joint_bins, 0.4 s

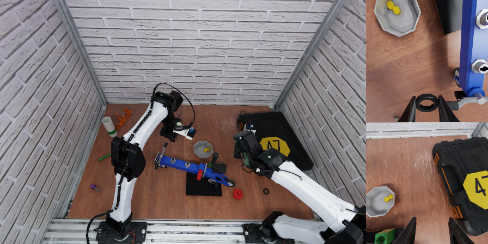R joints 35 67 58 -42 34 29, 306 -210 210, 73 -17 -66, -16 -98 8, 42. L joints -25 123 126 -90 9 85, 369 100 170, -2 -17 -99, -94 35 -4, 27. Camera -115 66 891, 63 -1 -78, 1 -100 2

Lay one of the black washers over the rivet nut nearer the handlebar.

94 128 107 92 96 166 115 100 80 41 157 106 120 0
